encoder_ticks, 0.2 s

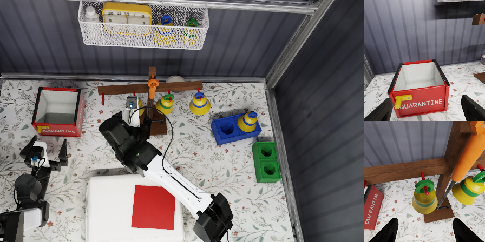R joints 46 121 116 -37 44 32, 463 16 254, 87 -9 -49, -11 -99 -1, 73. L joints 2 97 22 75 10 6, 415 289 159, 99 -13 0, -13 -99 -7, 92. Camera 2 -2 1205, 42 -13 -90, -6 -99 12
2574,3423,3364,1632,2549,2416,73,2068,3153,2297,2899,2164,2111,92

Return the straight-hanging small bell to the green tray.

2530,3484,3402,1678,2509,2378,73,2068,3153,2297,2899,2164,2111,92
